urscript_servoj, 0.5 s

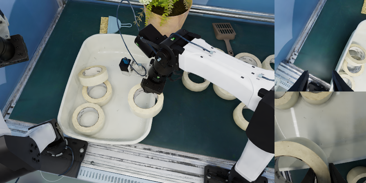R joints 53 106 92 -63 -7 -29, 225 28 146, 4 25 -97, 99 -13 1, 22. L joints 33 59 73 -75 2 3, 189 420 262, 43 23 -87, 49 -87 1, 42. Camera -117 -1 746, 47 9 -88, 19 -98 0
servoj([0.9304, 1.8543, 1.5996, -1.0911, -0.1185, -0.4975]) # right
rq_move(195) # right
servoj([0.5703, 1.0250, 1.2720, -1.3150, 0.0383, 0.0522]) # left
rq_move(140) # left

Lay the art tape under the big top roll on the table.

servoj([0.7391, 1.7035, 1.5338, -1.2151, -0.1791, -0.7333]) # right
rq_move(255) # right
rq_move(141) # left
